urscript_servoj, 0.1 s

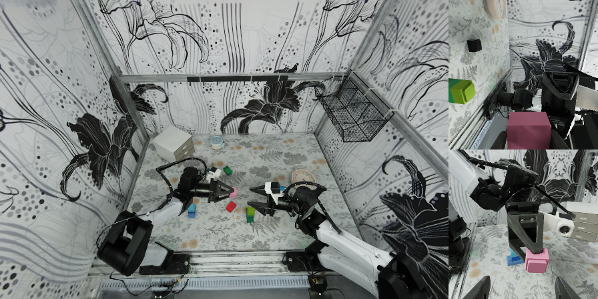R joints 32 52 18 31 -44 0, 188 -55 240, 25 97 -4, 97 -25 -3, 59. L joints -26 79 34 25 65 -74, 226 31 200, -2 -98 -17, 2 -17 98, 31. Camera -119 54 906, 64 0 -77, -2 -100 -1
servoj([0.5550, 0.9127, 0.3129, 0.5415, -0.7713, -0.0034]) # right
rq_move(90) # right
servoj([-0.4580, 1.3874, 0.5917, 0.4397, 1.1258, -1.2949]) # left
rq_move(169) # left

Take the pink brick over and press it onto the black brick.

servoj([0.5640, 0.9199, 0.3147, 0.5927, -0.7626, 0.0069]) # right
rq_move(86) # right
servoj([-0.5541, 1.3214, 0.5060, 0.8284, 1.0167, -1.6270]) # left
rq_move(255) # left
